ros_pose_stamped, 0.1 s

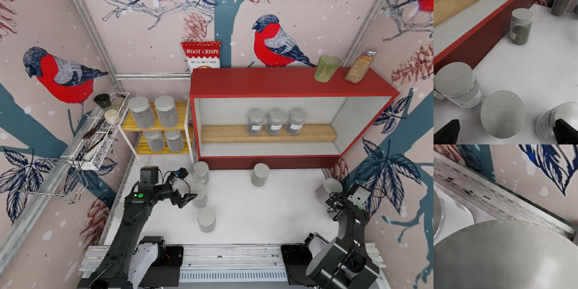R 160 -496 99, 30 -51 -80, -86 -51 0, 80. L 226 179 193, 43 -74 -51, -86 -51 1, 92. Camera -123 66 883, 65 0 -76, -1 -100 0
right_pose: {position: {x: 0.1605, y: -0.4961, z: 0.0987}, orientation: {x: 0.825, y: -0.469, z: 0.272, w: 0.157}}
right_gripper: {position: 0.0798}
left_pose: {position: {x: 0.2263, y: 0.1785, z: 0.1931}, orientation: {x: 0.756, y: -0.429, z: 0.426, w: 0.251}}
left_gripper: {position: 0.0918}

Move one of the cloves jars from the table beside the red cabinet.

right_pose: {position: {x: 0.1598, y: -0.4936, z: 0.0986}, orientation: {x: 0.828, y: -0.465, z: 0.271, w: 0.156}}
right_gripper: {position: 0.0735}
left_pose: {position: {x: 0.2263, y: 0.1785, z: 0.1932}, orientation: {x: 0.756, y: -0.429, z: 0.426, w: 0.251}}
